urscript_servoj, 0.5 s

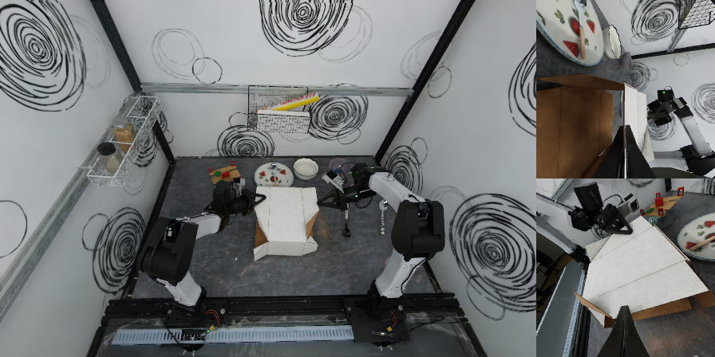R joints 1 105 80 -68 -65 -58, 324 -139 186, -5 90 -43, 84 -20 -51, 0. L joints -16 94 42 29 43 -65, 370 79 154, 47 -84 -28, 1 -31 95, 3. Camera -138 82 884, 64 -3 -77, -2 -100 2
servoj([0.0169, 1.8304, 1.3996, -1.1837, -1.1415, -1.0203]) # right
rq_move(255) # right
servoj([-0.2759, 1.6452, 0.7346, 0.5119, 0.7457, -1.1348]) # left
rq_move(247) # left

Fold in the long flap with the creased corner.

servoj([0.0343, 1.8494, 1.2321, -0.8448, -1.1265, -0.9289]) # right
servoj([-0.2759, 1.6450, 0.7346, 0.5111, 0.7468, -1.1300]) # left
rq_move(255) # left
